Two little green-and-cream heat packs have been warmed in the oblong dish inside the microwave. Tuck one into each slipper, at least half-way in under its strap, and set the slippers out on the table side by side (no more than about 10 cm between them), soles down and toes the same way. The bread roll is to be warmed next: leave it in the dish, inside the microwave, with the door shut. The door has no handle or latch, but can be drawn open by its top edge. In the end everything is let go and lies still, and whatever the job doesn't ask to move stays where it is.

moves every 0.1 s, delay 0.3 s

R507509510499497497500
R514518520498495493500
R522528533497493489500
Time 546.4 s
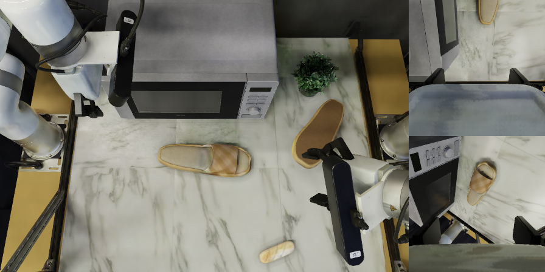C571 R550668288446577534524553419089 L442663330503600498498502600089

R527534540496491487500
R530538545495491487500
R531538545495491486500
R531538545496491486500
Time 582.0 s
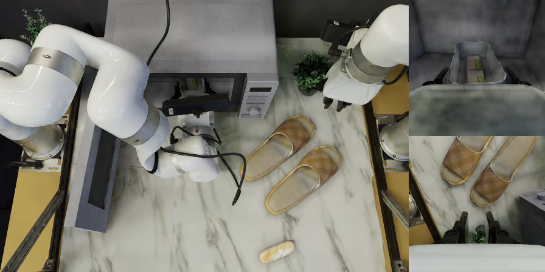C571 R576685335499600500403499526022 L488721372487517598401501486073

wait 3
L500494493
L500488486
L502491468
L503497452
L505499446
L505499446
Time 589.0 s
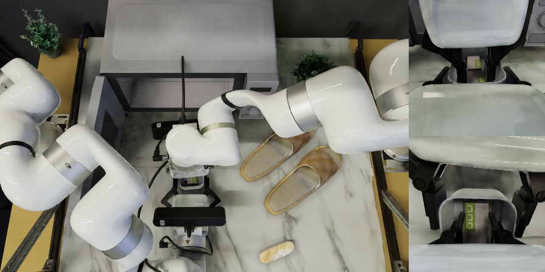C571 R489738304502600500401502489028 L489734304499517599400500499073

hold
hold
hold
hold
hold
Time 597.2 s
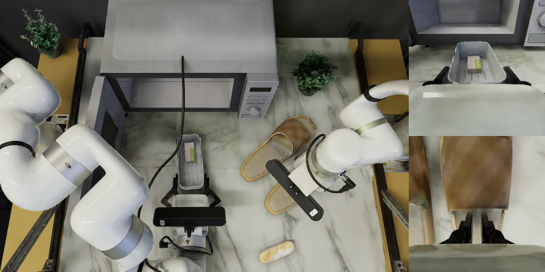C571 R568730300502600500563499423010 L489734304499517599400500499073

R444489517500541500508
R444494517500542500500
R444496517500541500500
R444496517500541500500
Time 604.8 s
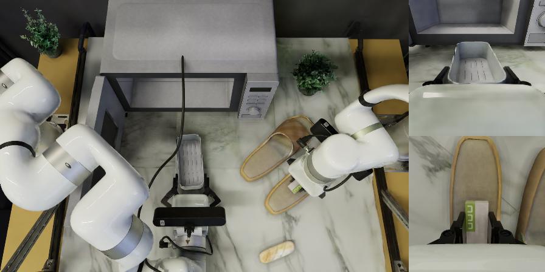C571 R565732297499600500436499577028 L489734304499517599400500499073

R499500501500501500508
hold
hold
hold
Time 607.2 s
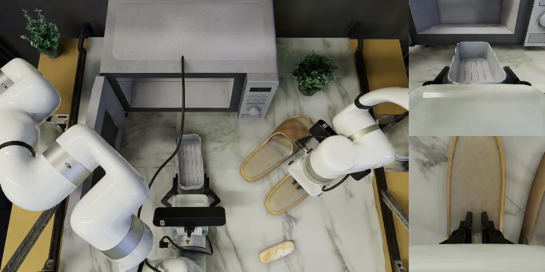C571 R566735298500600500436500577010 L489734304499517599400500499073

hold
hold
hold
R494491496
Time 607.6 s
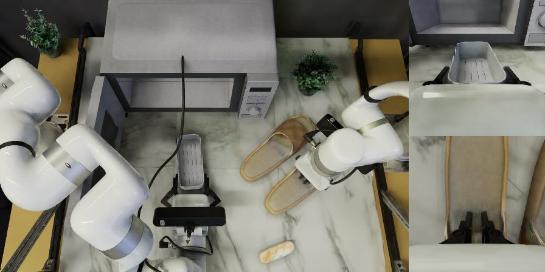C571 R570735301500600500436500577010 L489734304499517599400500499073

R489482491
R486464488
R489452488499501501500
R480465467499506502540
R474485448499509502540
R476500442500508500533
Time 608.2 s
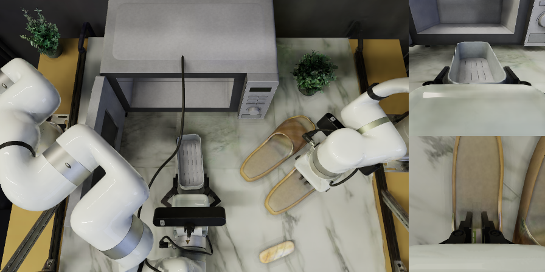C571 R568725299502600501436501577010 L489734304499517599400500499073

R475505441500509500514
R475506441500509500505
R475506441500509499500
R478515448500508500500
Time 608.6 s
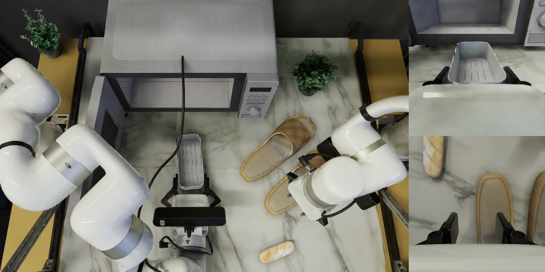C571 R558719278499600499448500586051 L489734304499517599400500499073

R481523456500506500500
R491527477501503499500
R497526492
R501515499
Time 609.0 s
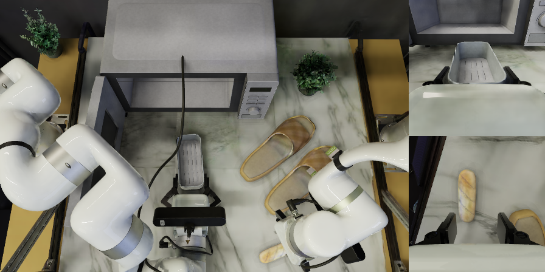C571 R549724255500600499461501592053 L489734304499517599400500499073

R502505500
hold
hold
R500509499
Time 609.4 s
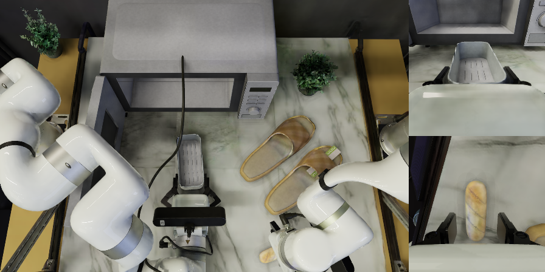C571 R547731251500600500462500593053 L489734304499517599400500499073

R500518498
R502521500
R502519501
R502511501500500500465
R502504501500500500465
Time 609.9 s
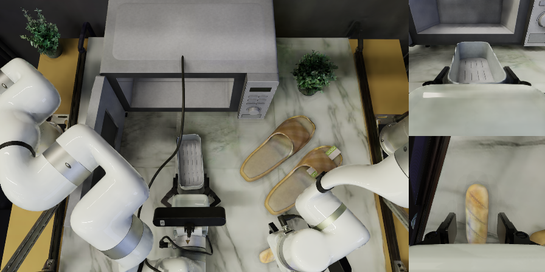C571 R547736251500600499462500593053 L489734304499517599400500499073

R500500500500500500475
R500500499500500500486
R500500499500500500486
R500500500500500500486
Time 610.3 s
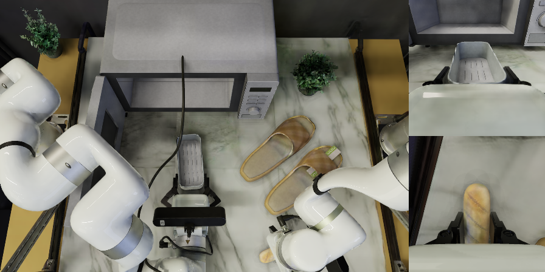C571 R547739251500600500462500593033 L489734304499517599400500499073

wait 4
R500488500
R500475501
R488461512500493501490
R478454524500487501490
R466468538499484501490
R460486547499479501490
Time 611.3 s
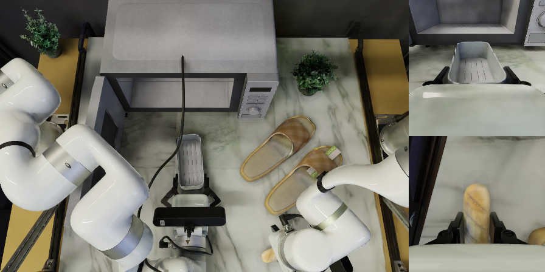C571 R547733252501600501460500591033 L489734304499517599400500499073

R460497554500478500490
R459497552500479500490
R458496551500478500490
R457495550500477500490
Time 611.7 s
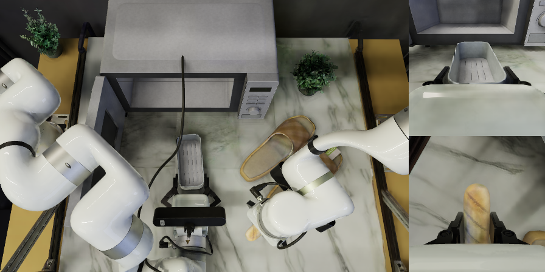C571 R533722269500600500434500575033 L489734304499517599400500499073

R455492548500476500490
R453489546500475500490
R449483541499474501490
R447479538499472501490
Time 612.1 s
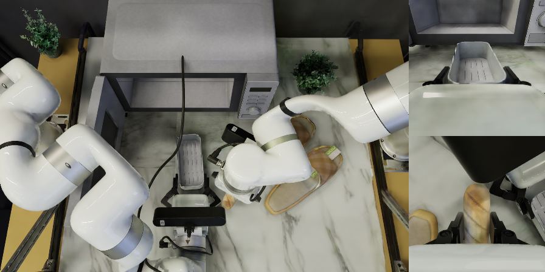C571 R515721291500600500411500545033 L489734304499517599400500499073

R453494530500476501490
R460511523500481501490
R480528512500490500490
R493535505
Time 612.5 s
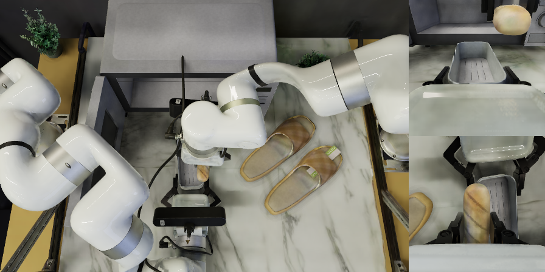C571 R495714308500600500400500504033 L489734304499517599400500499073

R502530500
R503523500
R501518500
R501518500
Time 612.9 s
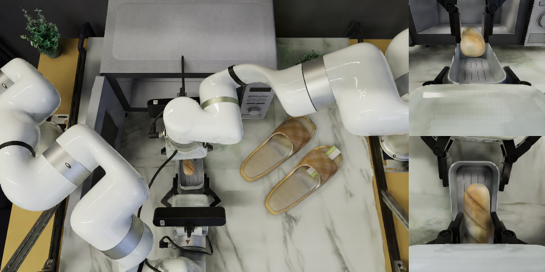C571 R487724312499600500400499491033 L489734304499517599400500499073

R501520500
R501520500
R502512500500500499514
R502504500500500499506
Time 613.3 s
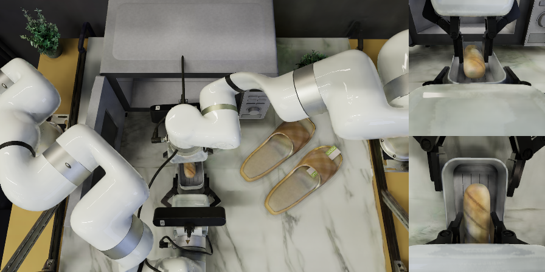C571 R487732313499600500400499491033 L489734304499517599400500499073

hold
hold
hold
hold
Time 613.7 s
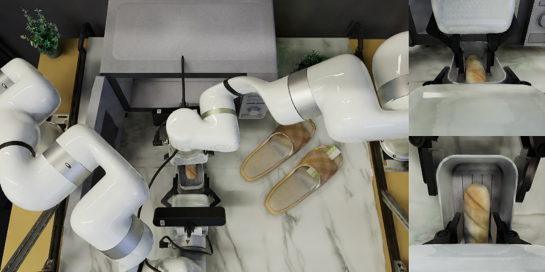C571 R488736313500600500400500491037 L489734304499517599400500499073

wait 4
R499487500
R499475500
R500455501
R503443502
R516441509500500502540
R531447517500500502540
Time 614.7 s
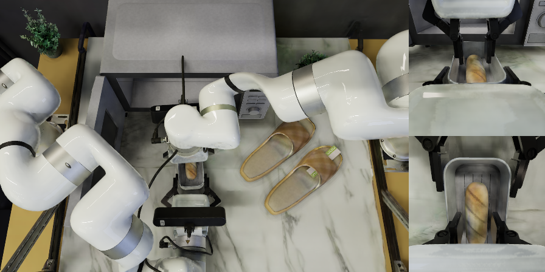C571 R488729313501600500400501491037 L489734304499517599400500499073

R542452522500500500540 L501489501
R544455522500500500522 L501478502
R545456522500501500510 L505470516499497499490
R546456522 L508468531499493499490
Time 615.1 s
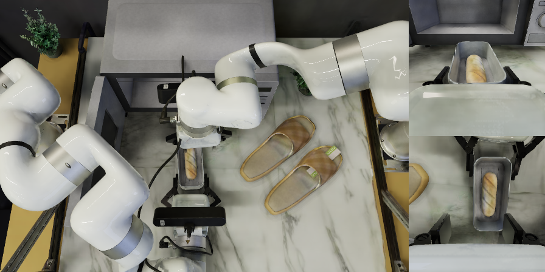C571 R497707317500600500400500490073 L489733304499517599400500499073

R547460524 L509472542500492500490
R549464525 L508478544500493500490
R553470526 L504488546500495500490
R554474527 L501494547
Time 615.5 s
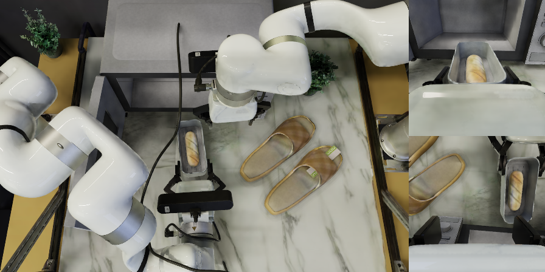C571 R516689327500600500400500490088 L491721313493518598400500492073

R557481527 L497499548
R558486528 L496500548
R559493528 L496501547
R558497528 L496501547
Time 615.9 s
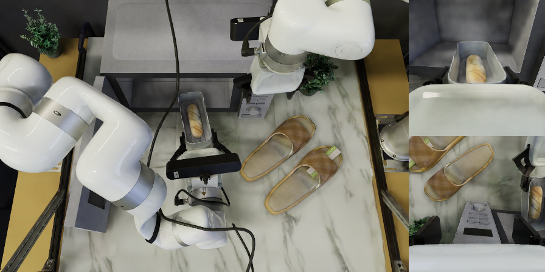C571 R538677338500600500400500490088 L493717333487518598401500487073

R558502527 L496501547
R555504527 L496501547
R542504520 L496502542
R529503513 L496502538
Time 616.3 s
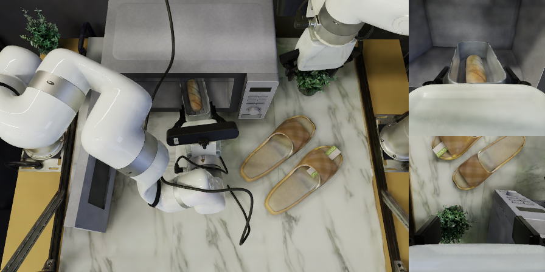C571 R562674350500600500401500490088 L492718354487518598401500487073

R515502506 L497506523
R505501502 L498510508
L500507501500500500517
L501502501500499500517
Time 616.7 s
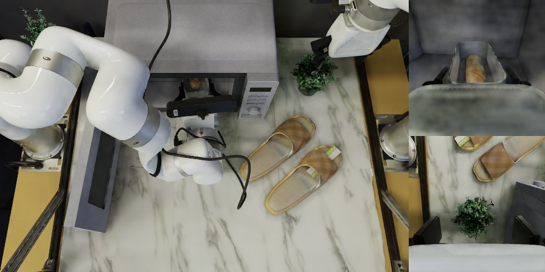C571 R577675358500600500400500490088 L491719370487518598401500487073

L500500500500500500514
L500500500
hold
hold
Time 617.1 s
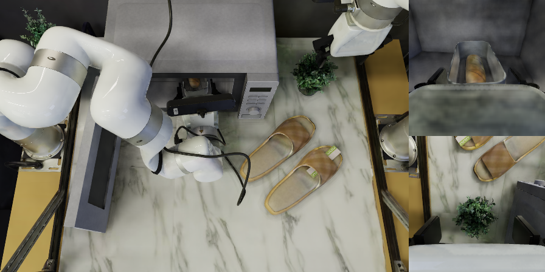C571 R578675358500600500400500491088 L490721372487518598401500486086

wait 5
L502500487
L503500474
L507496461
L508492453
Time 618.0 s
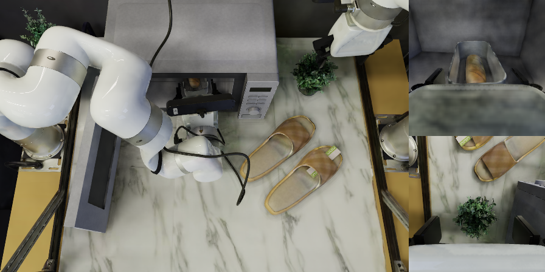C571 R578675358500600500400500491088 L490721371487518598401500486088

L510478448
L511466448499499499500
L499460450493498496460
L485459453488497494460
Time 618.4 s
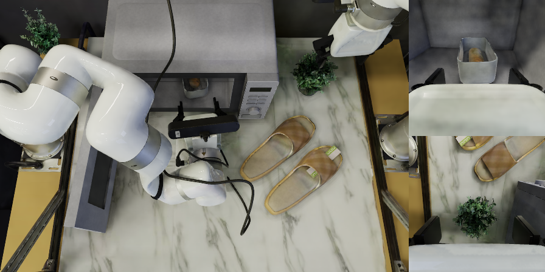C571 R578675358500600500400500491088 L492718353487517598401499487088

L470457461484496493460
L460460467480495492460
L456459469479494492460
L456460468480494491466
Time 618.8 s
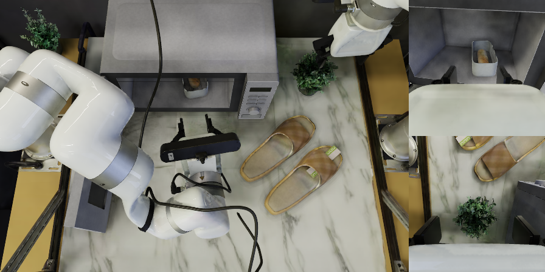C571 R578675358500600500400500491088 L489702332484530594402503482053

L455463468479494491483
L454465467478494492500
L453468466478494491500
L452471465478494490500
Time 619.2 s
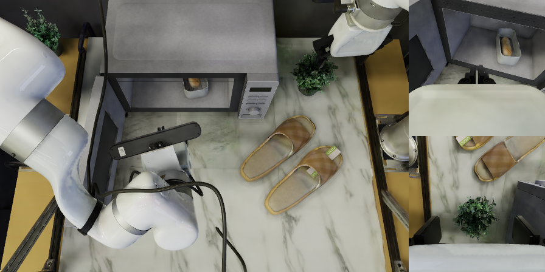C571 R578675358500600500400500491088 L470687317481559578404507472001

L450475465477494491500
L449478464476494491500
L449483463476494490500
L448486463476494490500
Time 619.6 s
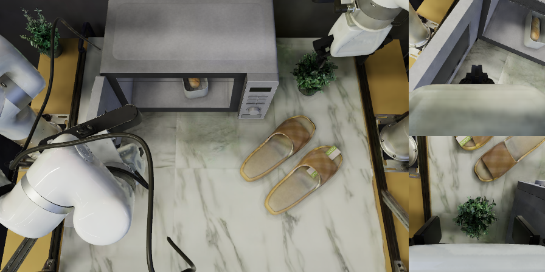C571 R578675358500600500400500491088 L450674301484584552409508459000

L449494466477494491500
L452500468478495492500
L469521482487498496500
L487540496495500498500
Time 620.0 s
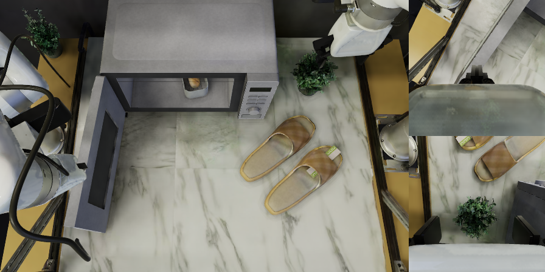C571 R578675358500600500400500491088 L428668283495598517415504447000

L494541501
L496533503
L498518502
L498506502
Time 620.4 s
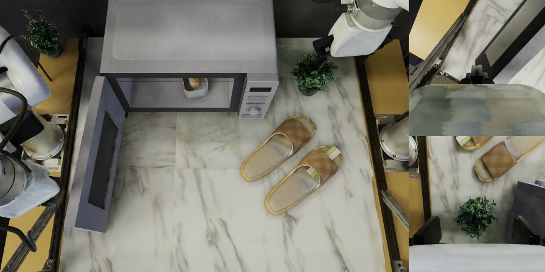C571 R578675358500600500400500491088 L418677276501600500417501444000

hold
hold
L512500499500498501500
L524500497500496501500
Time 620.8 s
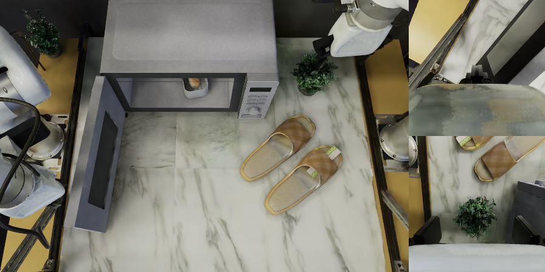C571 R578675358500600500400500491088 L417684276501600500417501444000

L542500496501492500500
L555500496501489500500
L561500500500487500500
L562500504500487500500
L562500511500486501500
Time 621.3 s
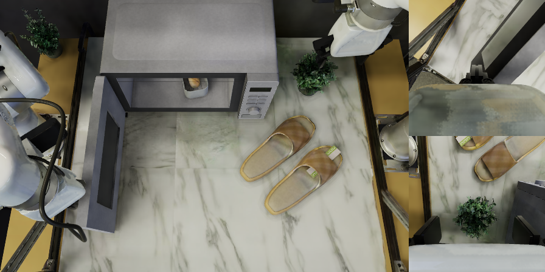C571 R578675358500600500400500491088 L431683275501600500422501437000

L562500515500486501500
L560500521500486500500
L558500525500486500500
L555500531500485500500
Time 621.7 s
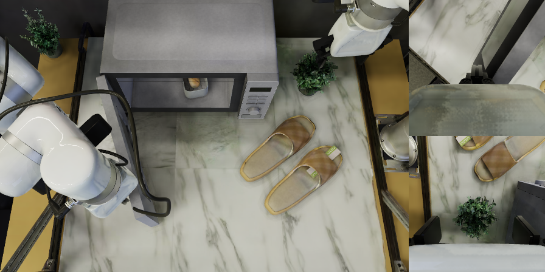C571 R578675358500600500400500491088 L457683279500600500437500423000

L553500536500485500500
L548500541500486500500
L545500544500486500500
L540500549500486500500
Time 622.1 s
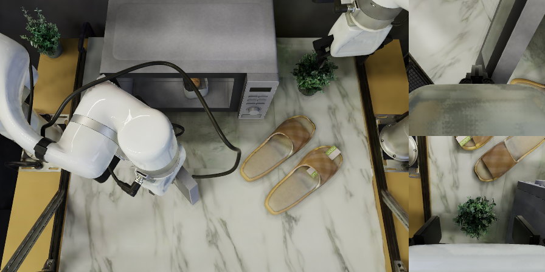C571 R578675358500600500400500491088 L481683292500600501455501411000

L537500552500486500500
L528500546500488500500
L521500540500490500500
L515499535500491500500
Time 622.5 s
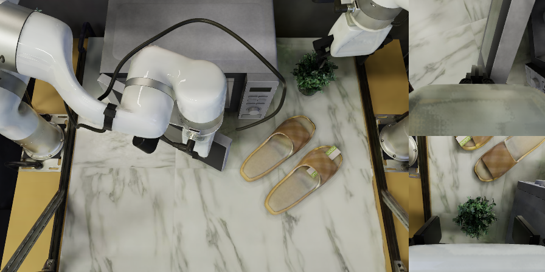C571 R578675358500600500400500491088 L499684312500600501475501403000

L511500532500492500500
L508500527500494500500
L507500524499494500500
L505500519499495500500
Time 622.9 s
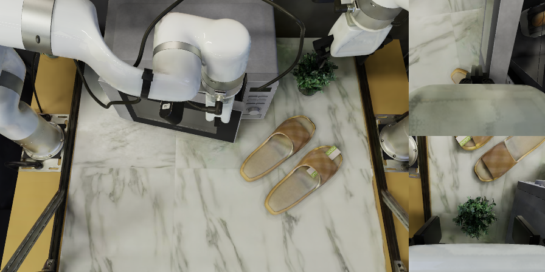C571 R578675358500600500400500491088 L506683328500600501488501401000

L503500517500497500500
L503500515500497500500
L503500514
L501500508
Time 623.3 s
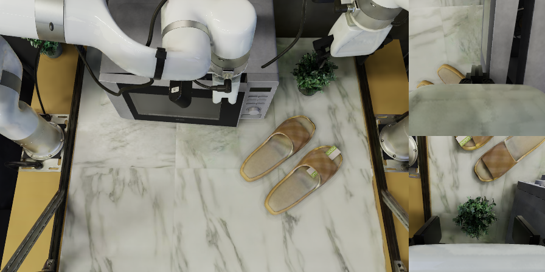C571 R578675358500600500400500491088 L509683339500600500498500400000

L500500502
hold
hold
hold
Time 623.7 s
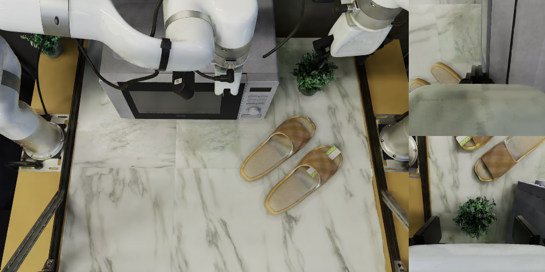C571 R578675358500600500400500491088 L510683343500600500500500400000

hold
L500496492
L500492483
L490479478500499499540
L480469477500499499540
L474463482500500499540
L470464488500501500540
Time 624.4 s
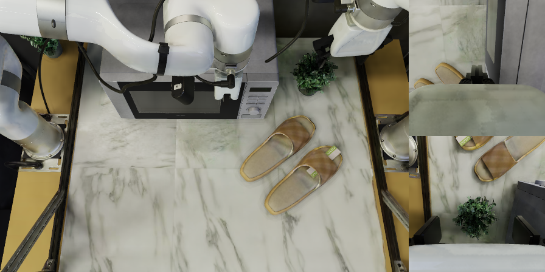C571 R578675358500600500400500491088 L509681339499600500501500400004

L476472493500500499540
L484481495500500499535
L491492497501500500520
L498497499501500500508
